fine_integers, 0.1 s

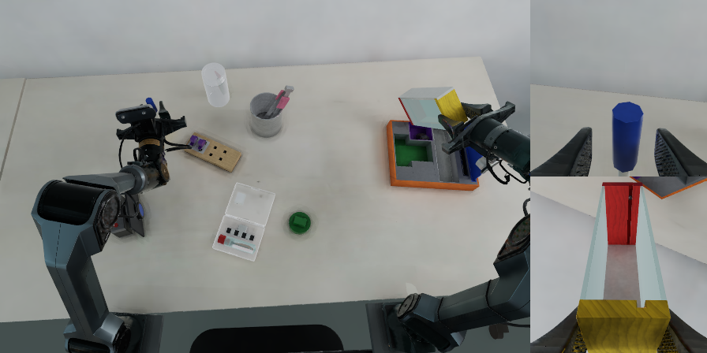R 420 -438 191, 82 32 -48, -46 86 -21, 44. L 526 261 113, 96 14 -25, 15 -99 -1, 45. Camera 10 -5 860, 39 -1 -92, -5 -100 -1
42032,-43839,19053,-6297,19795,756,4391,52573,26124,11285,-24057,-1683,-18587,4466

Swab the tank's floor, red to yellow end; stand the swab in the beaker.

42033,-43845,19052,-6306,19811,751,0,53286,26061,11231,-24047,-1617,-18740,4456
